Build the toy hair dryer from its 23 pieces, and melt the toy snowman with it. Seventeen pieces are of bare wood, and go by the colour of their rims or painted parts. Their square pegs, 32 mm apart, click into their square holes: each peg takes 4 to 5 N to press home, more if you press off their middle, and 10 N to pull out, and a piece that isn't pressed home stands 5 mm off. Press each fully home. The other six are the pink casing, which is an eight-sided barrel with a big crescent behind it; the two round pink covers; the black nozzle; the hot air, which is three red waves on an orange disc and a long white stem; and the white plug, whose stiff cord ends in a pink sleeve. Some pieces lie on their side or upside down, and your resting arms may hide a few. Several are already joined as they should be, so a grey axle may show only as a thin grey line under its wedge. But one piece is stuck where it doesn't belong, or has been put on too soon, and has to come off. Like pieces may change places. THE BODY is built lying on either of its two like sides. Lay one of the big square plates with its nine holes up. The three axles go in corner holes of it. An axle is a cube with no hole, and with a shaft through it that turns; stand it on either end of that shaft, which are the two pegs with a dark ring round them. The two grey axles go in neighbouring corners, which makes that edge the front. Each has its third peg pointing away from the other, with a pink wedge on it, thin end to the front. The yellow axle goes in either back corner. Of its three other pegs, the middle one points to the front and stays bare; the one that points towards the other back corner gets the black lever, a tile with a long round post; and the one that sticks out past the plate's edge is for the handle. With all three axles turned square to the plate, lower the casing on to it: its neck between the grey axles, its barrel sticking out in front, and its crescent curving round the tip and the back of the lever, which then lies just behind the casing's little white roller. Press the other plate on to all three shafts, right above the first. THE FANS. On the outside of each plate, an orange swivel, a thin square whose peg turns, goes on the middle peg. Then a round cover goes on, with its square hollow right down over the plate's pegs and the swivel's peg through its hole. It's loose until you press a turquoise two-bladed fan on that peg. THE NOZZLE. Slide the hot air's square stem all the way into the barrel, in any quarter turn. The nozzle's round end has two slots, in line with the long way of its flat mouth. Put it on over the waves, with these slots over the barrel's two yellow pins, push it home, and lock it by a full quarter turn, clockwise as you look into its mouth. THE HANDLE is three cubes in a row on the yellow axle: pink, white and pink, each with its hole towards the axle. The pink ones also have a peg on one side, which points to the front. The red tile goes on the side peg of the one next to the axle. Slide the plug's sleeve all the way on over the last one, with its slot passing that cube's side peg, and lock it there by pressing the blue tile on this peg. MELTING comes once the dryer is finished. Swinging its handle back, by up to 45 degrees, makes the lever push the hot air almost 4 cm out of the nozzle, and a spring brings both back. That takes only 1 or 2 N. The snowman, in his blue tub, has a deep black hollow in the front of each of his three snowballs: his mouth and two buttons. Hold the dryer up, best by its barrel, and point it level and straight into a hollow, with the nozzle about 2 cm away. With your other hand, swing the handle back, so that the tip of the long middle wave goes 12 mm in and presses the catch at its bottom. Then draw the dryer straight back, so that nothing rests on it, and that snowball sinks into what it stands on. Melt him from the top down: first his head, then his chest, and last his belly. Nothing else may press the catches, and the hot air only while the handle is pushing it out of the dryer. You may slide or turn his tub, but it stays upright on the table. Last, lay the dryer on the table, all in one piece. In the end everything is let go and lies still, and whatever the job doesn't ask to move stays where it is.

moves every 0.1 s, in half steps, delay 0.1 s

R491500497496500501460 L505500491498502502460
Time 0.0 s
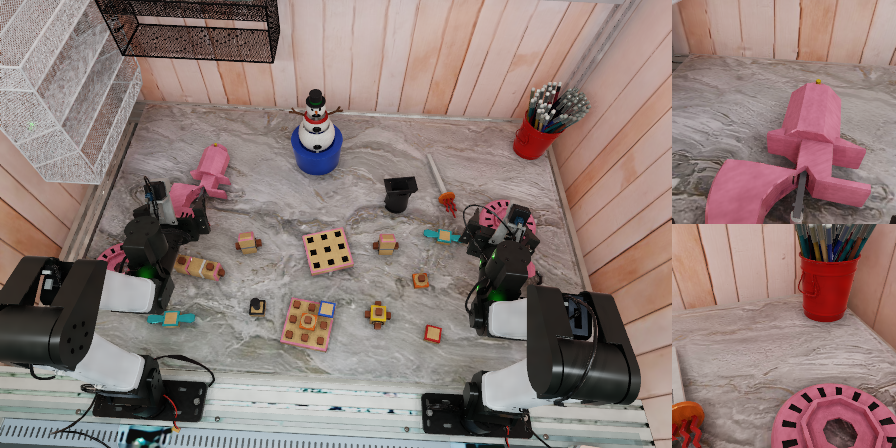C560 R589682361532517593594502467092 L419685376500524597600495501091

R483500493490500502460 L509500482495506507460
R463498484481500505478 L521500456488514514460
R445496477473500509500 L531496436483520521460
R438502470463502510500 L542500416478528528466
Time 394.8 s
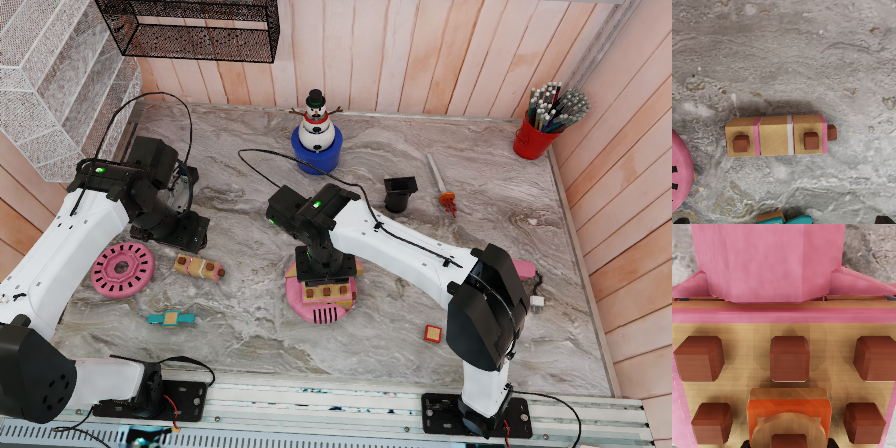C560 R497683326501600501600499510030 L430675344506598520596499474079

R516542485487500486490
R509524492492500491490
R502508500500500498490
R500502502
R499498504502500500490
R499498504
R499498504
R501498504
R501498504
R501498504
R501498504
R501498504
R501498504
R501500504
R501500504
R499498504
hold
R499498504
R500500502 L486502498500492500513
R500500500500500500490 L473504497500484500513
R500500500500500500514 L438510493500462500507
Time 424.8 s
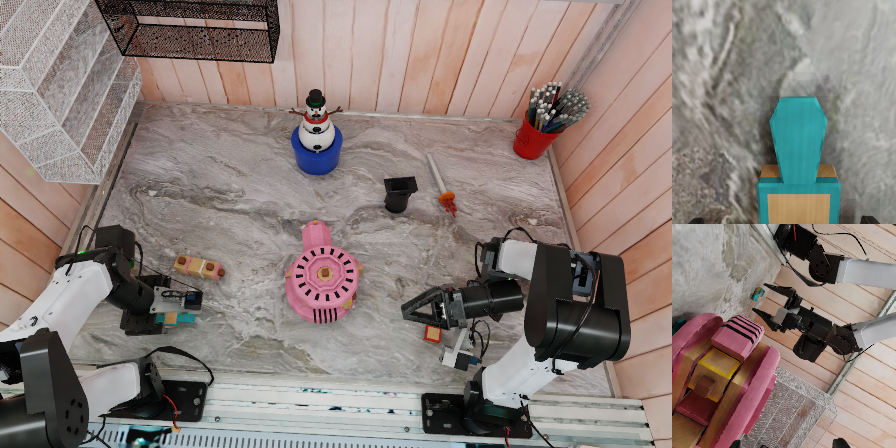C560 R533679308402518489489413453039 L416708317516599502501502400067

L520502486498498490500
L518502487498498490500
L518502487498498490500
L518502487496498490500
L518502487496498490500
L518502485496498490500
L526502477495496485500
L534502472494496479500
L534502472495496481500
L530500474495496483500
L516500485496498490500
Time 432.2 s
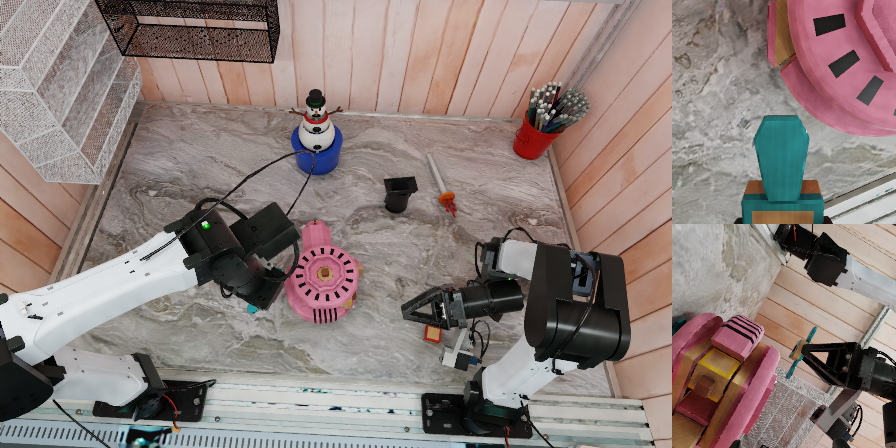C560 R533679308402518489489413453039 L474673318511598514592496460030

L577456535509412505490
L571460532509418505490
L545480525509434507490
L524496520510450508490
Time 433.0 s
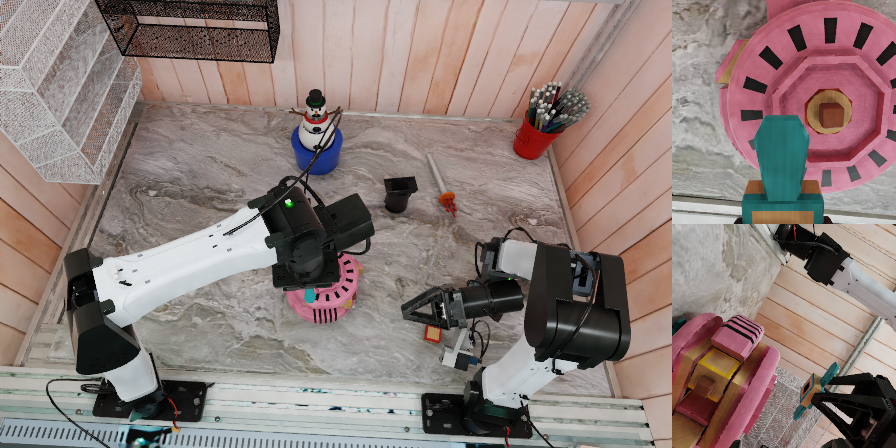C560 R533679308402518489489413453039 L490667321502599515600496509030

L499512520511496506490
L500510522511498506490
L500512522511498506490
L500512522511498506490
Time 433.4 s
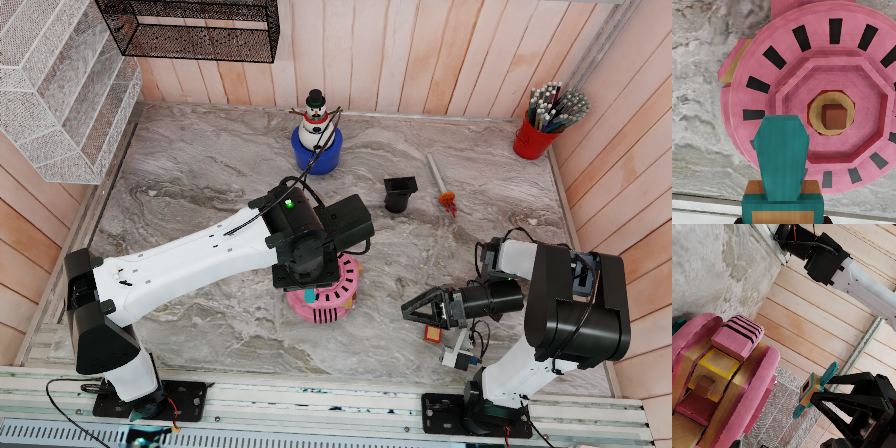C560 R533679308402518489489413453039 L490668321502599515599497510030

L499510520511498506490
L500510522511498506490
L502510522511498506490
L502510522511500506490
L502510522511500506490
L500510522511500506490
L502510522511500506490
L502510522511500506490
L502510522511500506490
L514512532513498502490
L528516544514498500490
L539516552513500494490
L548510555514500489490
L539514550511500494490
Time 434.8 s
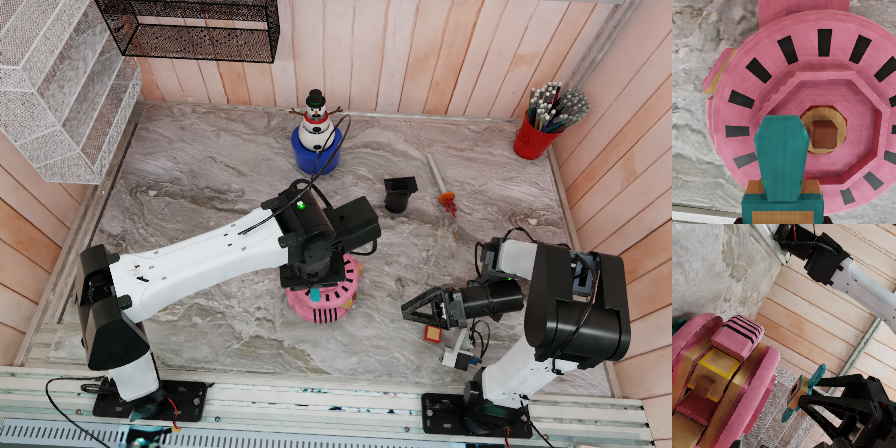C560 R533679308402518489489413453039 L493671323501599516599497510030

L528520542508500501490
L516518532507500503490
L509510527509500503490
L506496525510500498490
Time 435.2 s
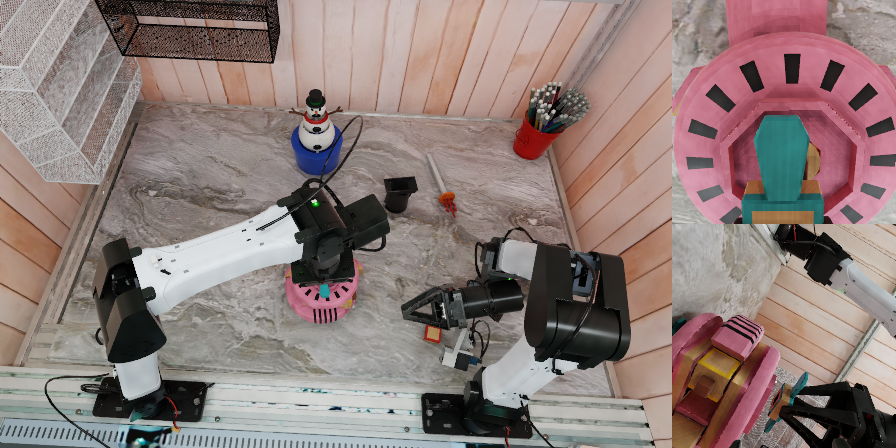C560 R533679308402518489489413453039 L496675326501599516599497511030

L506494523510500498490
L504494524510500498490
L504494524510500498490
L504494524510500498490
L504494522508500501490
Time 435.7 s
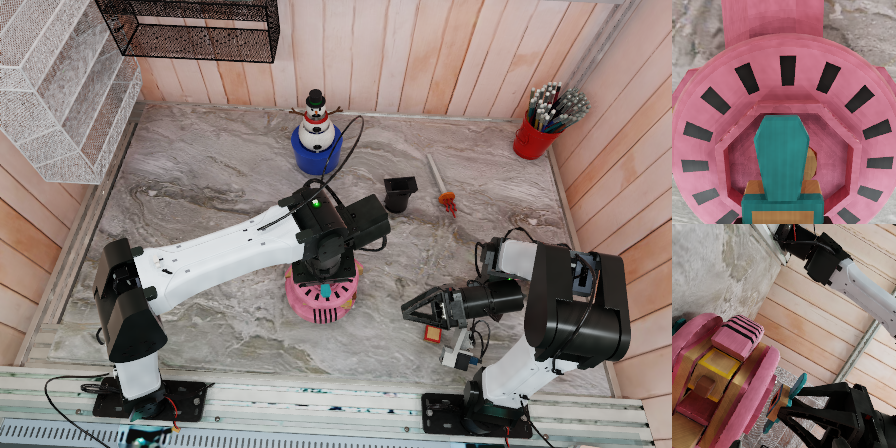C560 R533679308402518489489413453039 L497675326501599516599497511030

L502494522508500501490
L502494522508500501490
L502496522508500501490
L502496522508500501490
L502496522508500501490
L502496522508500501490
L502496522508500501490
L503496520508500501490
L503496516506500499490
L504498510
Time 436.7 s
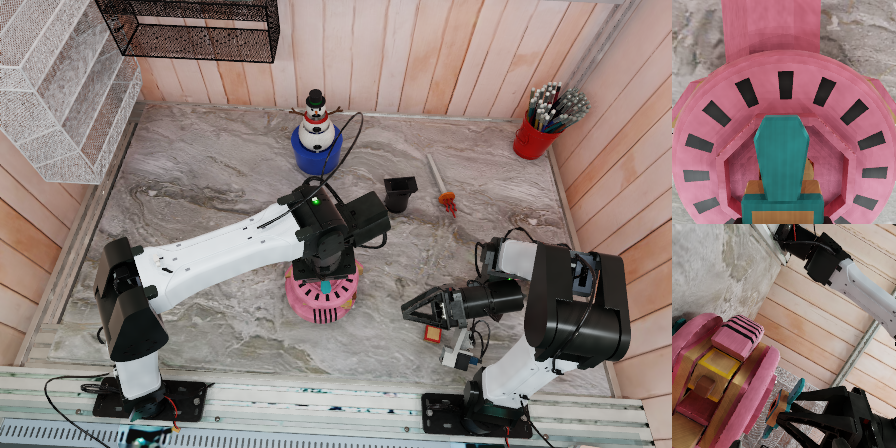C560 R533679308402518489489413453039 L497674328501598519599497511030

L503500506
L503500504
L503500504
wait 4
L501498506
L503498506
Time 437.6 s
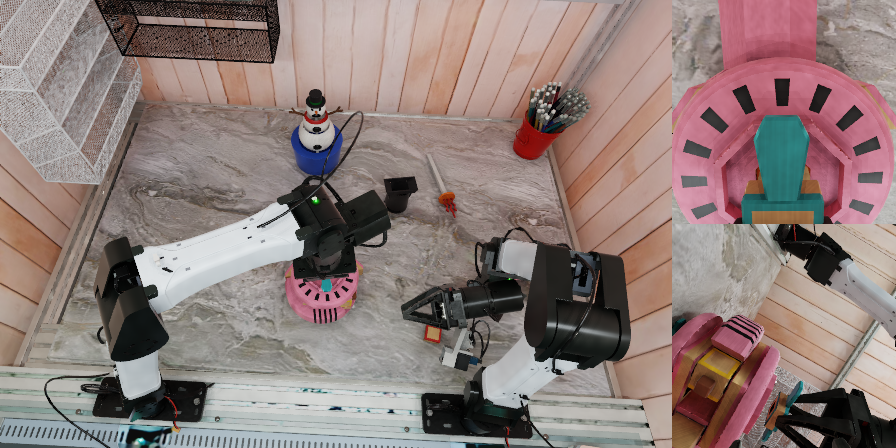C560 R533679308402518489489413453039 L497674329502598519599496511030

L503498506
hold
L498502500
L496502499
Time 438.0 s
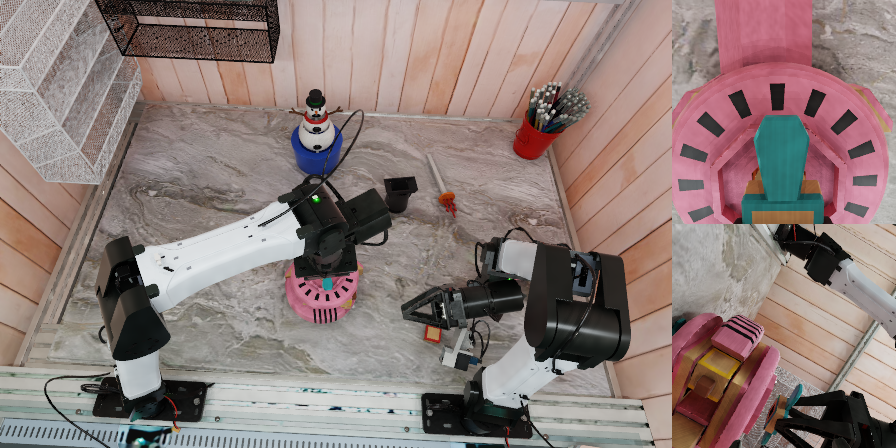C560 R533679308402518489489413453039 L497674329502598520599496510030

L496502499
L496502499
L496502499
L495502497
L495502497
L495502497
L496502499
L495502497
L496500499
L496500499
L496500499
hold
hold
L495502497498498500490
L493504495496498503490
L495502497
L495502497
L497500496
L499500496498500500490
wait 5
L499502494
L499502492
L499504492
L499502492
L501502492
L503500493
L501500494
L501500494
L503500493
L503500495
L501500496
L503500493
L503500493
L501500494
L501500494
L501500494
L501500494
L503500493
L501500496
L502506498498500502490
L502514498
L504520499497500505490
L504526499495500507490
L504532499495500509490
L504530499495500507490
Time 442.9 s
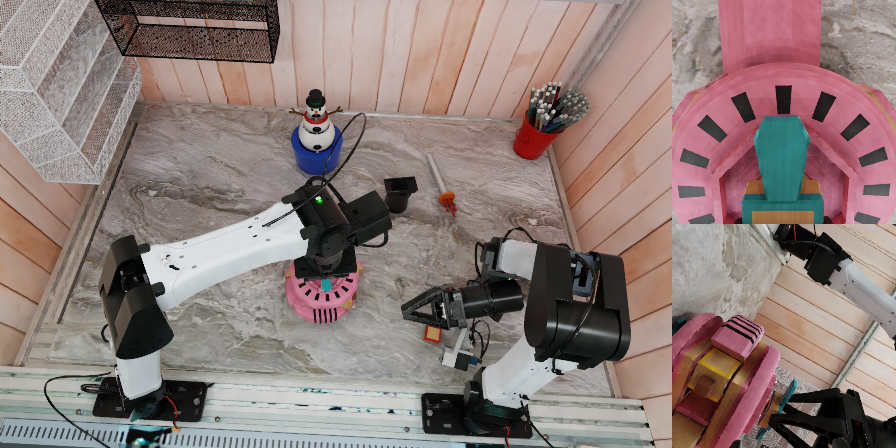C560 R533679308402518489489413453039 L497677329499598519599499511030

L502520498497500505490
L502512498
L502506498
L502502498500500500490
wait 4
L500508498
L497514496
L492532489492500503490
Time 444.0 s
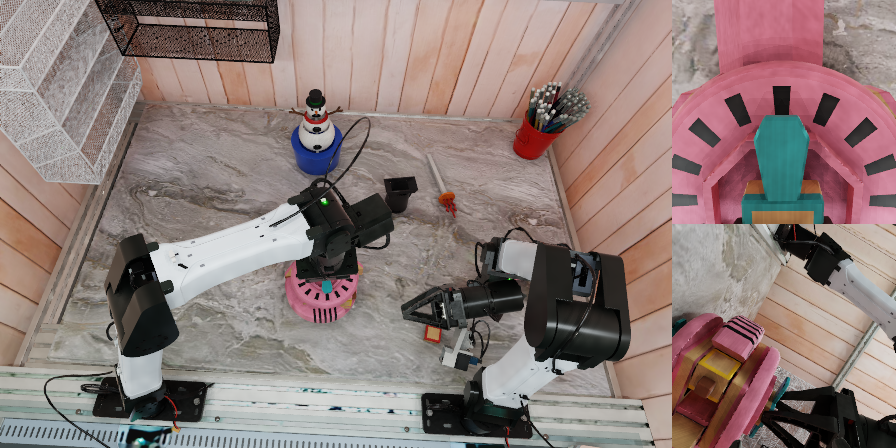C560 R533679308402518489489413453039 L497678329498598518599500511030

L487544484487500508490
L482548479484500513490
L479558473481500518490
L480552477482500515490
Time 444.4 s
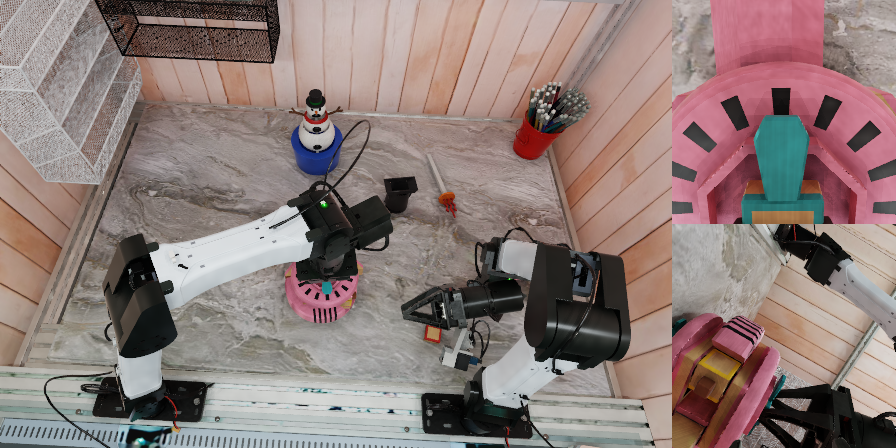C560 R533679308402518489489413453039 L497679330499598518599500511030

L482548479484500515490
L490526488491500508490
L495506495498500502490
L498502498500500500490
L500496498500500498490
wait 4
R504502501508496499508 L500498498
R509502503515494495508 L500500500
R520502509537484492505 L500500500500500500514
R531504513558476486500 L502500500500500500514
R550504518582464480500 L500492498502500498510
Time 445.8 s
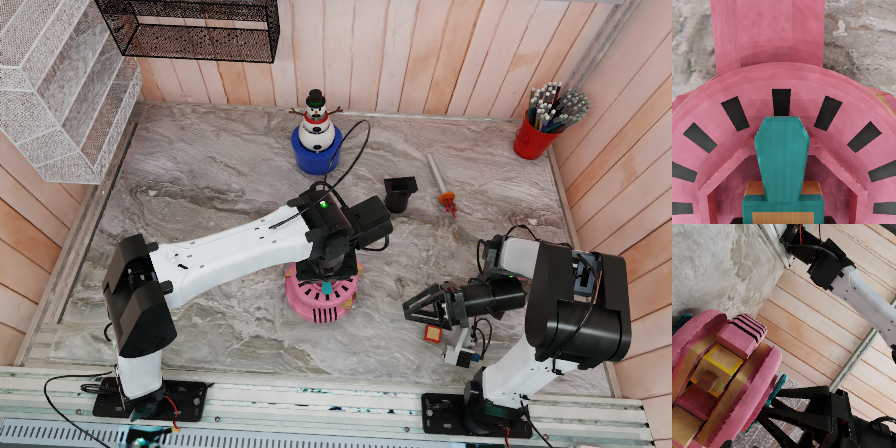C560 R535679310403523488488421440047 L497679330499598518599499511043

R562506516597454475500 L500484498501500496500
R576506515606442469500 L498464498504500489500
R584508514610434465500 L498446498507500484500
R594510514605428462500 L498442498509500484500
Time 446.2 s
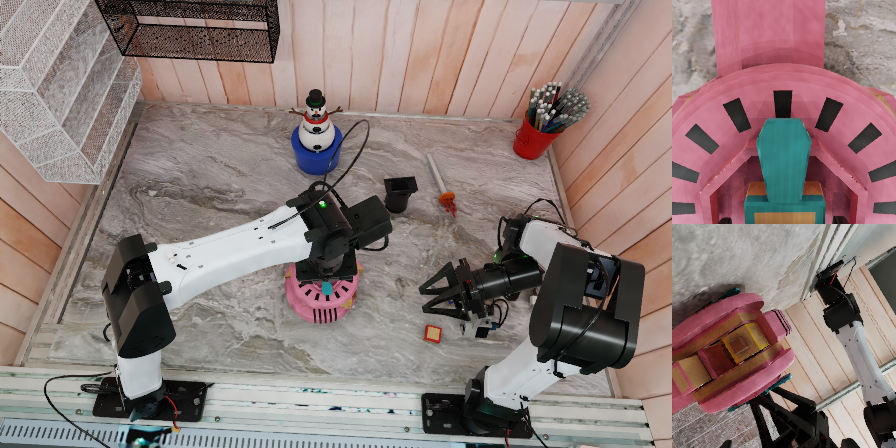C560 R544679315409540486494454411047 L497678329500598519599498511043

R602512515601424460500 L498448498508500486500
R612512515594418457500 L501460494503500493500
R618512516589414454500 L503462491500500500500
R627512519581410450500 L512456486497506505500
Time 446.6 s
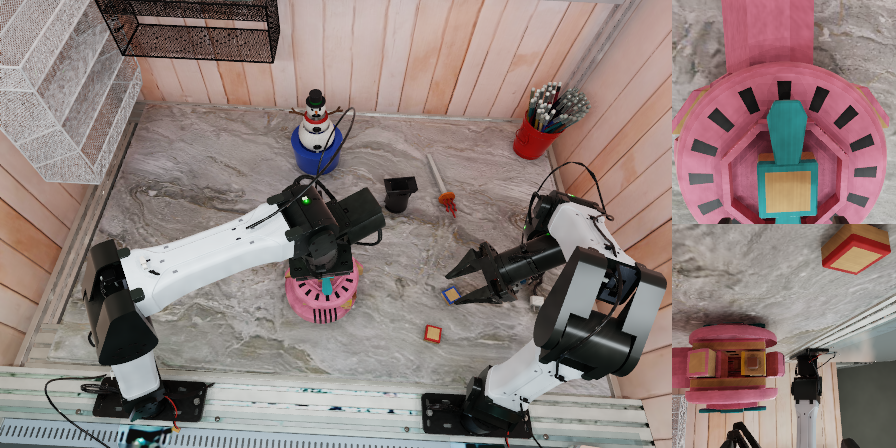C560 R559680320425565485521501402047 L496672329505598521599493511043

R635512519574408447500 L519456482495512509500
R646512521565406442500 L532488476492532512500
R654514522558404439500 L536516471490550512500
R662516523550404437500 L551534469492576510518
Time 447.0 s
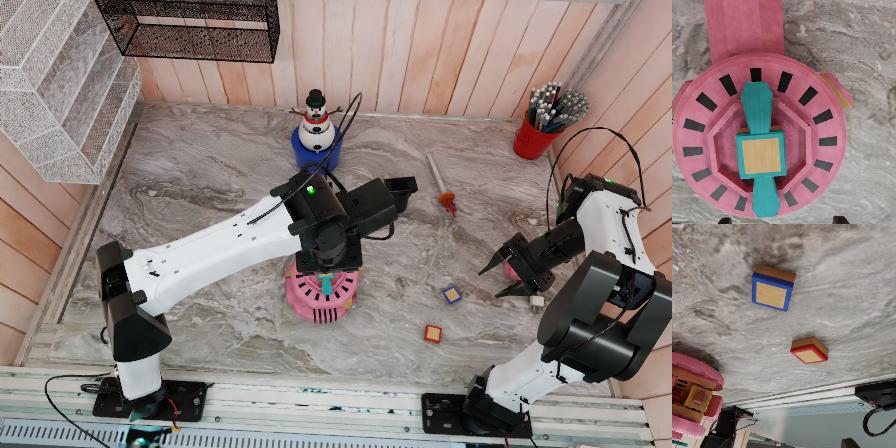C560 R580680323453587486564523427047 L501666327506598520600494501043

R667514524542404436500 L572536469493596505518
R656512522532412440500 L592538468496610499509
R644510522523422443500 L606540469499618492500
R613508521516438455500 L608538469502620487500
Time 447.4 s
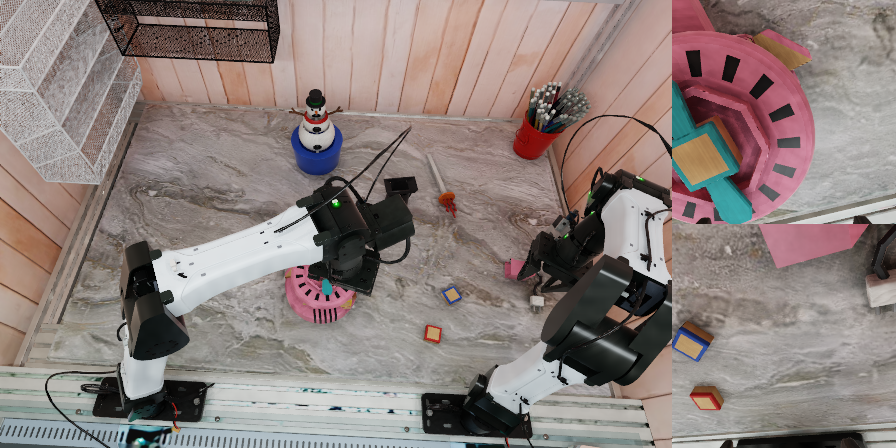C560 R600682323481597488592513462047 L510672321509599511590497456060

R591504521512454463500 L613534470504622485500
R563500524512470474500 L615530470507624481500
R547498524511480480500 L617532470508624478500
R535498524509488484500 L612532468510624476500
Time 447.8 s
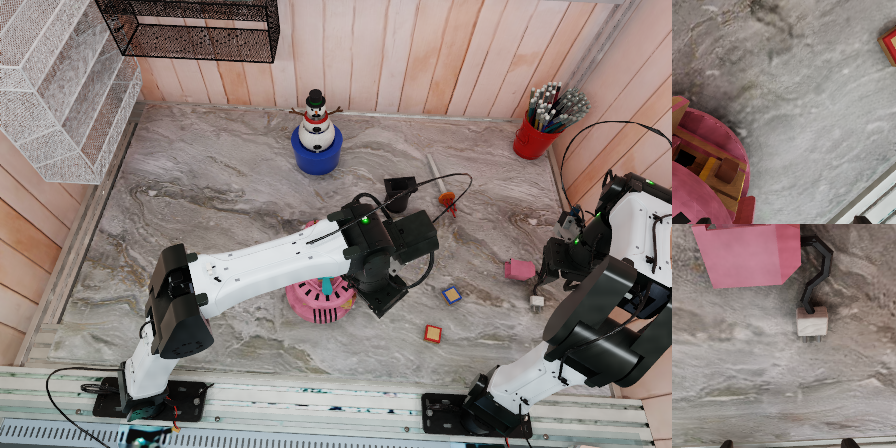C560 R607683323492599488597504477047 L521678317516599505557494418060

R528498523510492486500 L614532468512624474500
R526496524508494488500 L604528470512614474500
R524496522508496488500 L596524471512602474500
R524496522508496490500 L577522476510580476500
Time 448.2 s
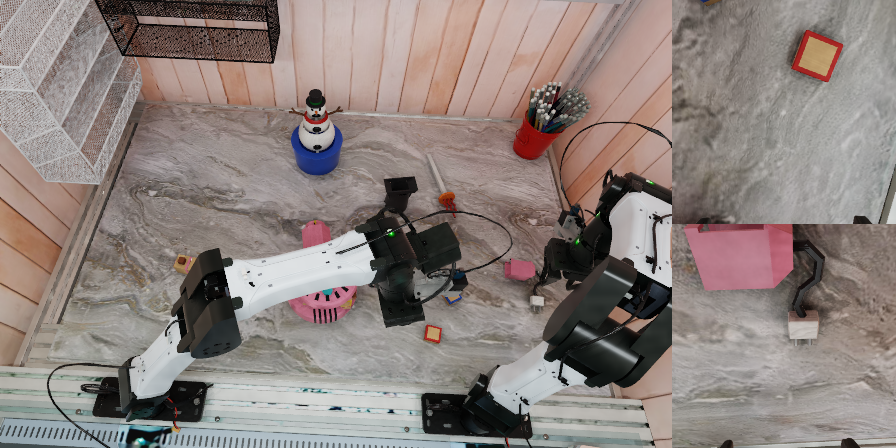C560 R608683323495599488598503480047 L536685312525597495499495400060

R522496523508496490500 L566524481508560478500
R522498523508496490500 L552524485505538483500
R522498523508496490500 L545528488502524487500
R522498523508496490500 L535522492500516490500
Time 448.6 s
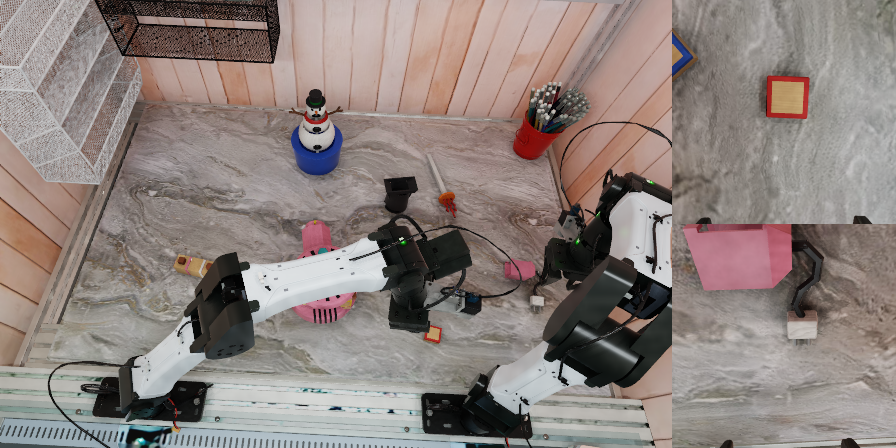C560 R608683323495599487598503480047 L541688311529595493478499402060

R522496523508496490500 L527518493499510492500
R522498523508496490500 L523510494497508492500
R520498521508498490500 L521510492497506494500
R517498517507498493500 L519510493497506494500
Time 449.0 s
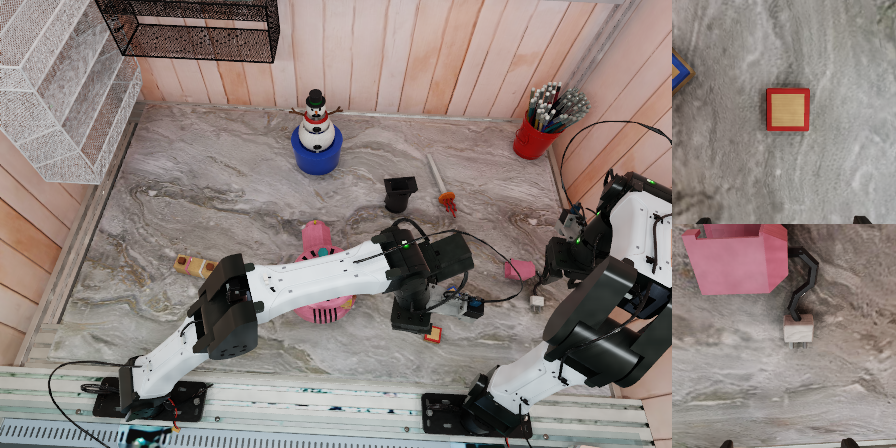C560 R609682324496599489598502480047 L542689311530595493475500403060

R517498515507498493500 L519510493497506494500
R515498516507498493500 L519510493497506494500
R515498516507498493500 L519510493497506494500
R515498516505498493500 L519510493497506494500
R515498514505498495500 L519510493497506494500
R515498514505498495500 L515510493497504496500
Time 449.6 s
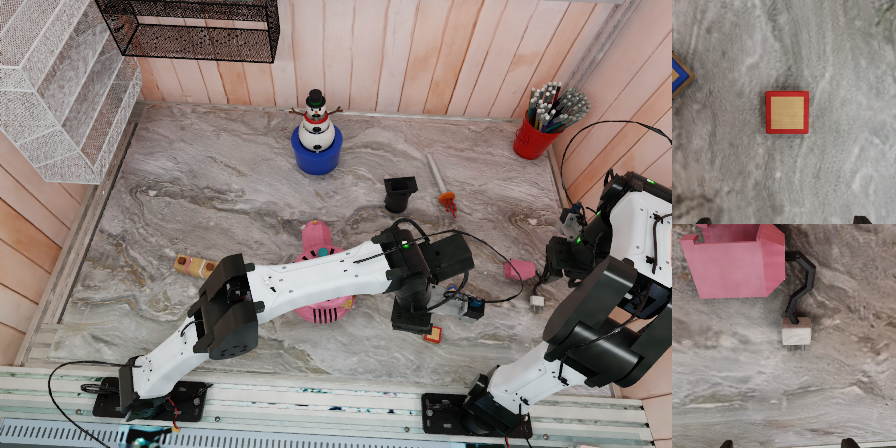C560 R609682324497599489598501480047 L543690310531595492474500403060

R515498514505498495500 L511504496
R513498514505498495500 L508498499
R513498514505498495500 L508492501
R512500512505498495500 L506492501
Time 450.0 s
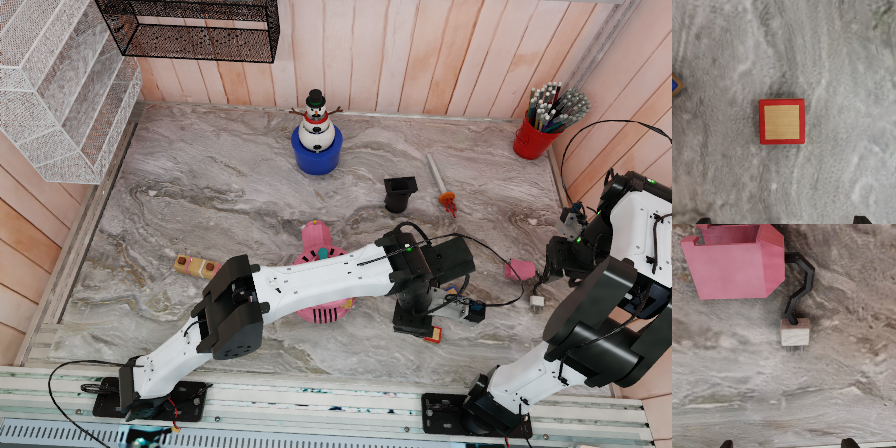C560 R609682325497599489598501481047 L544691310530595491473499404060

R512502512505498495500 L506492501
R512502512505500495500 L506492501
R510500510 L506492501
R510500508 L506492501
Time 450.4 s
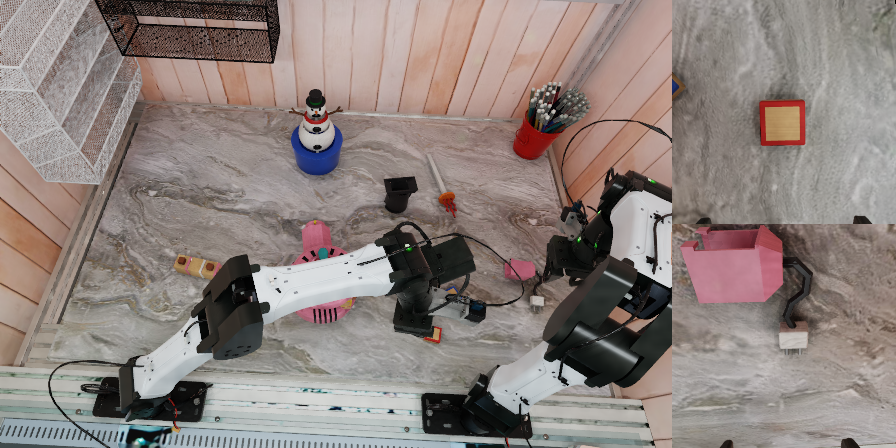C560 R610682325497599490598501481047 L544691310531595491473499404060

R510500508 L504494499
R510500508 L504494499
R510500508 L504494499
R510500508 L504494499
R510500508 L504494501
R507500507 L504494501
R507500505 L504494501
R505500503 L502496500
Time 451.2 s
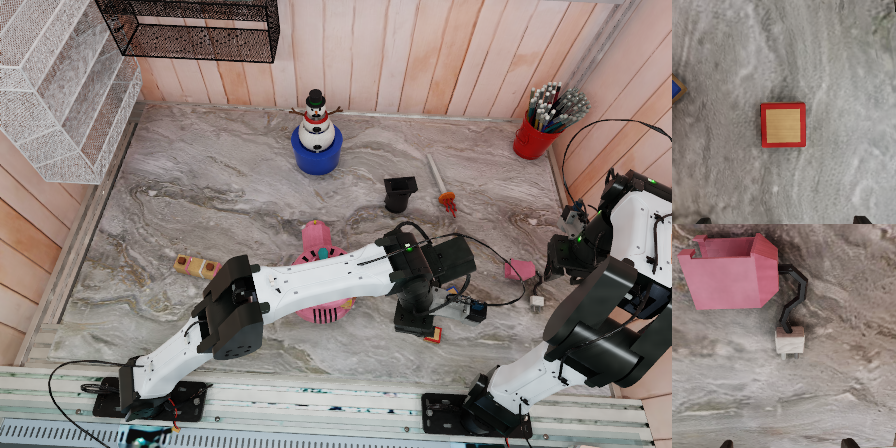C560 R610682326498600491598500481047 L544691310531595491473499404060

L502496500
L502496500
L502496500
L502496500
L502496500
L502496500
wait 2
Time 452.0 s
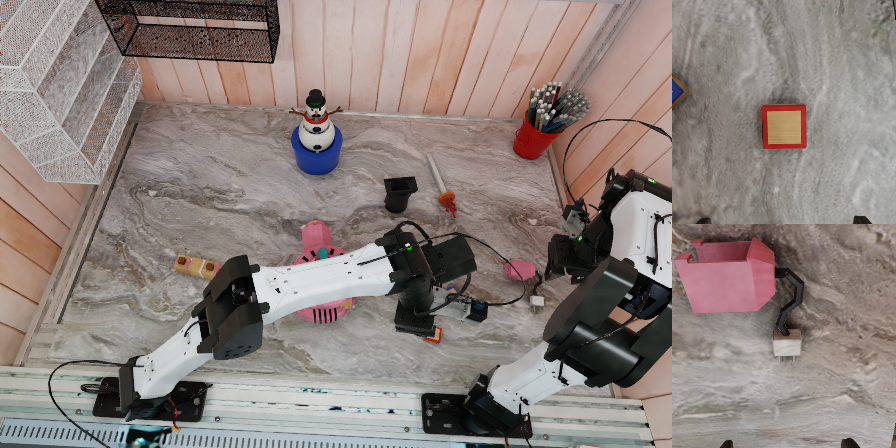C560 R611682326499600492598499481047 L545690310532594491473500404060

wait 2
R500504500500498500500
R500512498504494501500
R499516496506494501500
R497514492504494501500
R493506493
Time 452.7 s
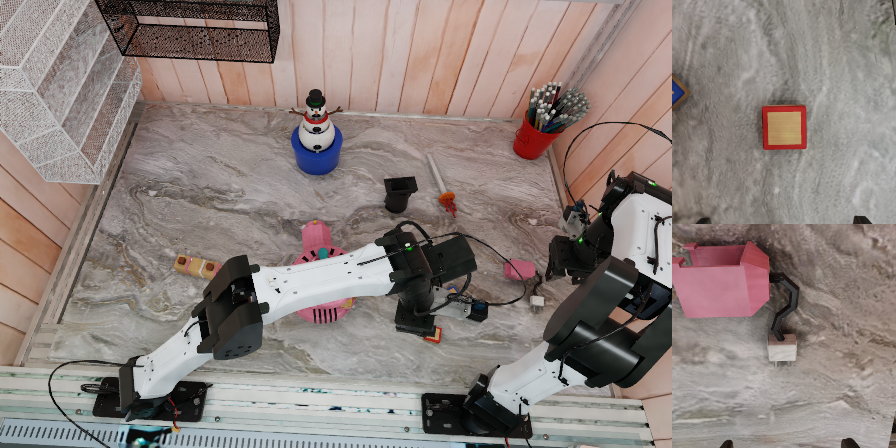C560 R612684326500600493598499482047 L545690310532594491473500404060

R493498497
R491498497
R491498495
R491498495
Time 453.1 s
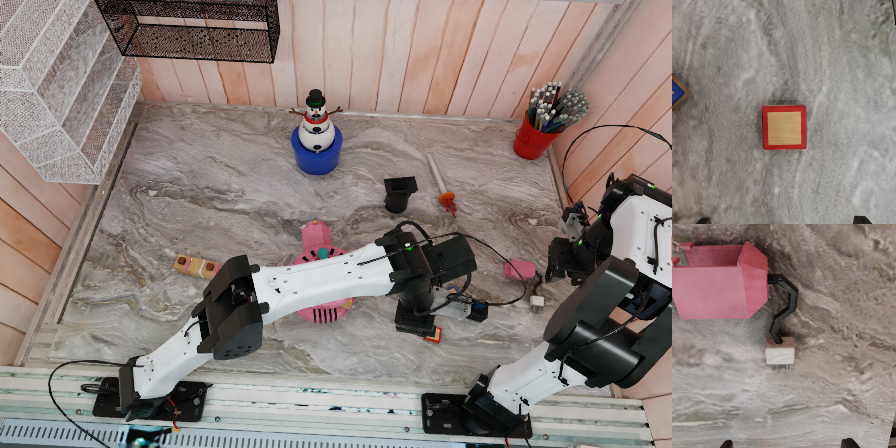C560 R612684326500600493599499483047 L545690310532594491473500404060

R491498493
R491498493
R491498493
R491498493
R489498494
R491498495
R493498497
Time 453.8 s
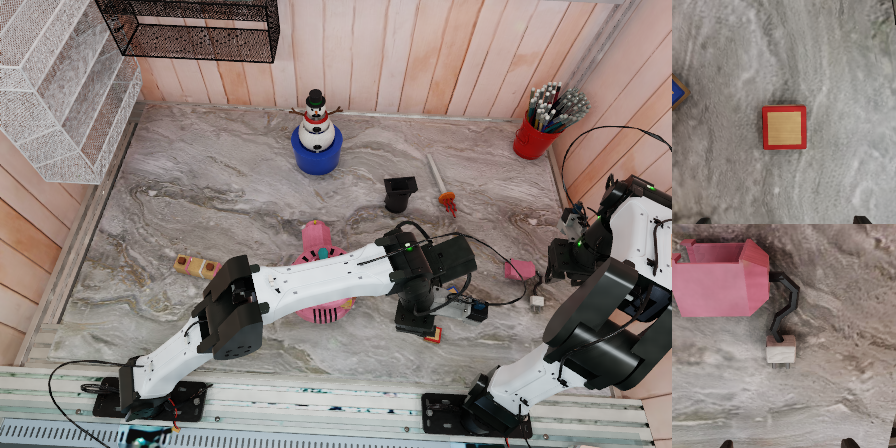C560 R612684326500600494599499484047 L545690310532594491473500404060

R494500499
R494500499
R494500499
R494500499
R494500499
R494500499
R496500499
hold
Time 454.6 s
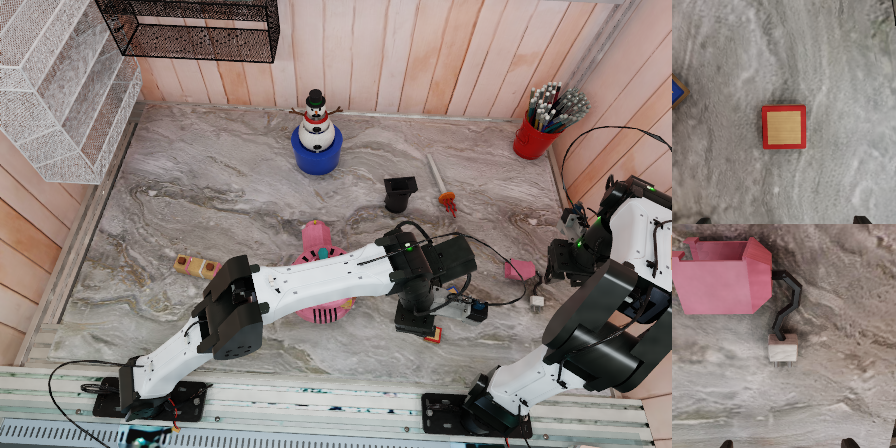C560 R611684325500600494599499484047 L545690310532594491473500404060

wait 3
L508520499
L516540497
L521558494500498500500
L525568494
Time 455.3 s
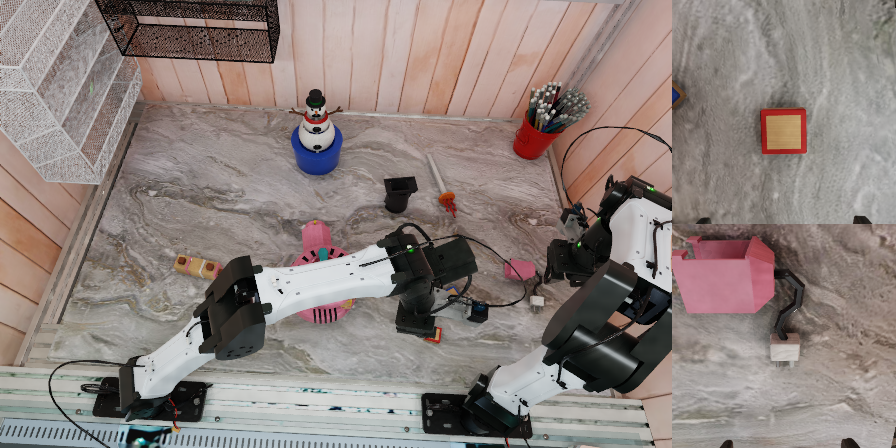C560 R611684325500600494599499484047 L546694309531594490472500404060

L524568496
L526564498
L524560500502494498500
L522558500502494498500
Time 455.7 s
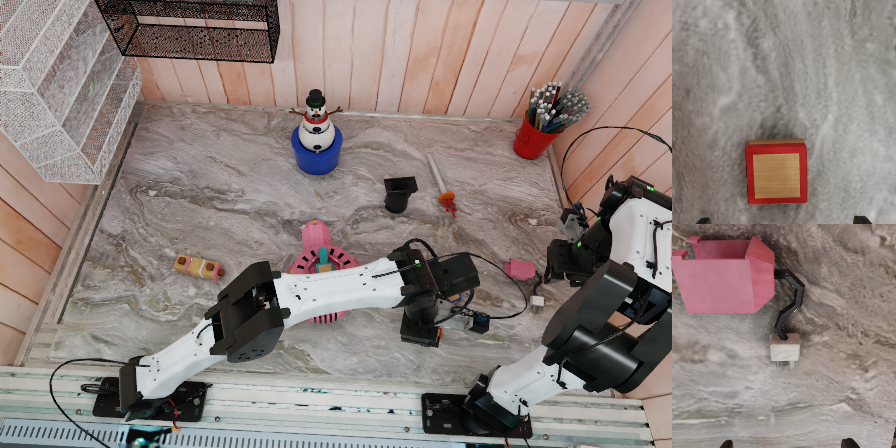C560 R611684325500600494599499484047 L550703308531595490472499404060

L515542504
L509526505
L503514508
L501510508
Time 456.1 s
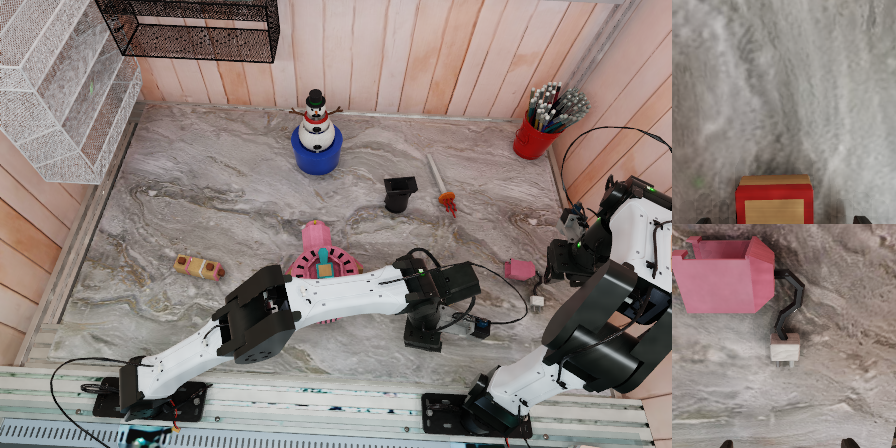C560 R611684325500600494599499484047 L552707307532594490473499404060

L499510506
L497510507
L497510507
L497510507
L497510507
L497510505
L497510505
L497510505
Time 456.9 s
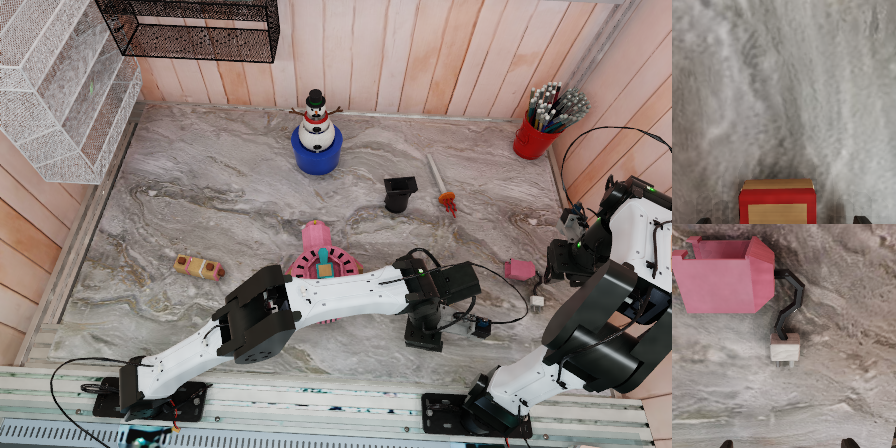C560 R611684325500600494599499484047 L552708307532594490473499404060

L497508507
L497506507
L497506507
L497506505
L497506505
L497506507
L497506507
L499506506
L497506507
L499506506
L497508509
L496510511
L496508511
L496508511
L497506509
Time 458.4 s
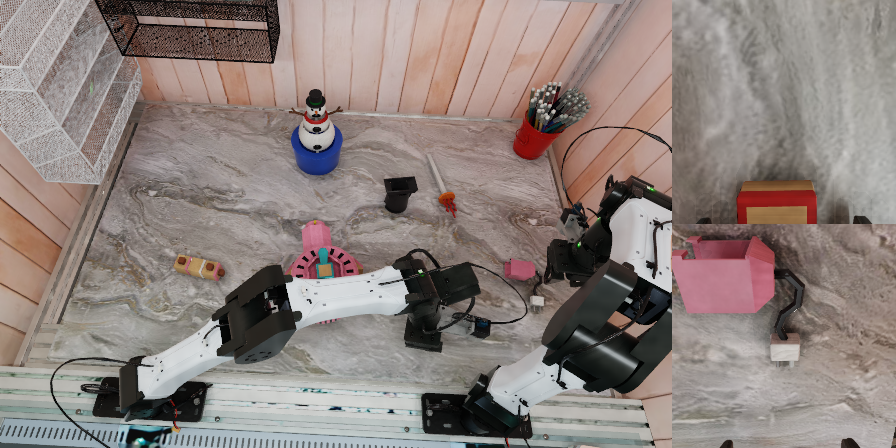C560 R611684325500600494599499484047 L552708307532594490473499404060

L497504507
L497504507
L497504507
L497504507
L497504507
L497504507
L499504504
L498504502
hold
L500502502500498500460
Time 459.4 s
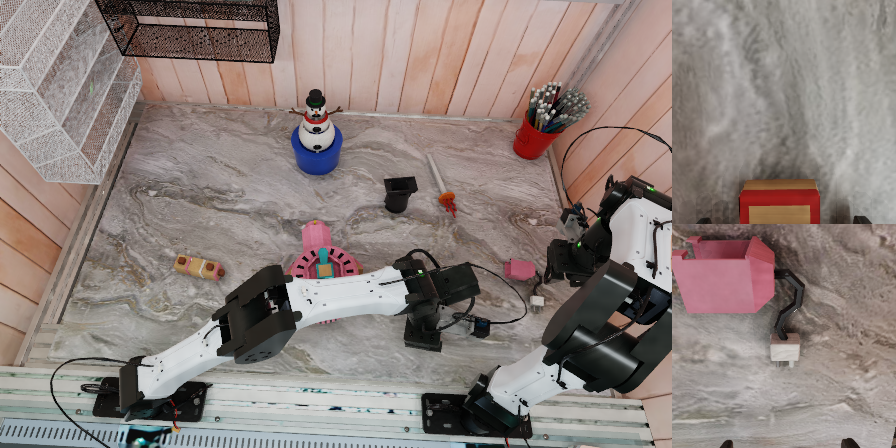C560 R611684325500600494599499484047 L551709307532594491473500404060

L500500502500498500460
L500500502500498500478
L500500502500500500490
L500500502500500500490
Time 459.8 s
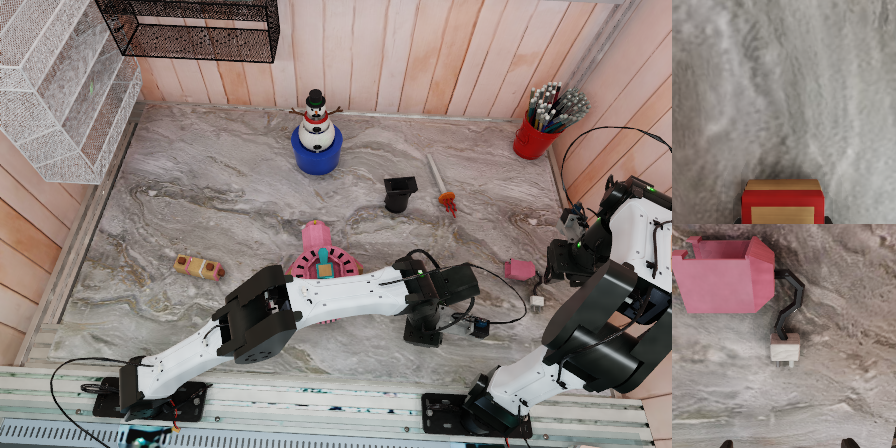C560 R611684325500600494599499484047 L551709307532594491474499404030

L500500502500500500490
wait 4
L500488500
L500478500
L498448500
L496422501
L475408496
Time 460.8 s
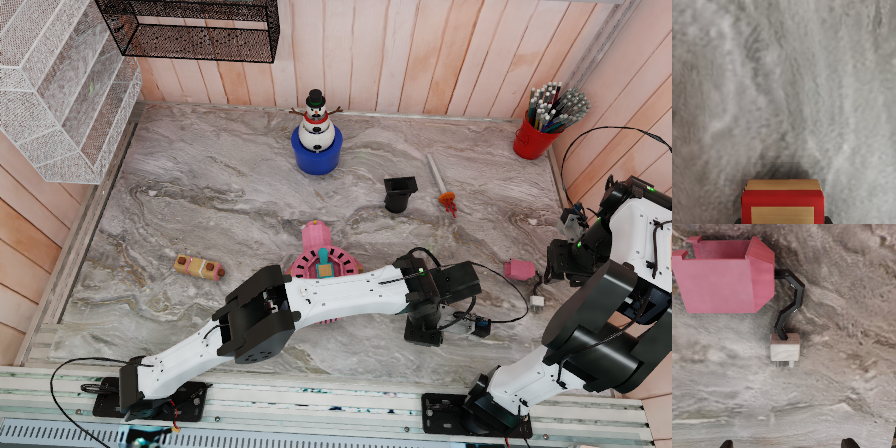C560 R611684325500600494599499484047 L552704308532594491474500404030

L452408492
L414400484
L394380484
L380366484503498491490
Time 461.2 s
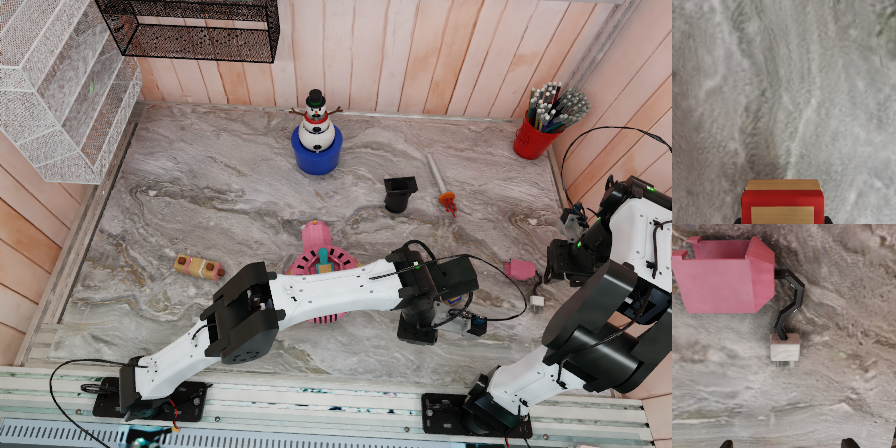C560 R611684325500600494599499484047 L541696305527596489474497404030

L380364486504498489490
L375380491502498489490
L367400495503500493490
L355430507
